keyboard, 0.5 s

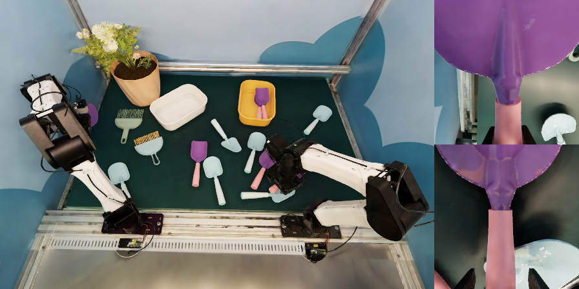R 240 789 325, 0 100 -1, 62 -1 -78, 48. L -483 707 482, 0 100 -2, 99 0 12, 22. Camera 820, 1 84 54, 100 -2 0

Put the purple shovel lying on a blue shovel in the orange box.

R> a1 r2 x40 L> x13
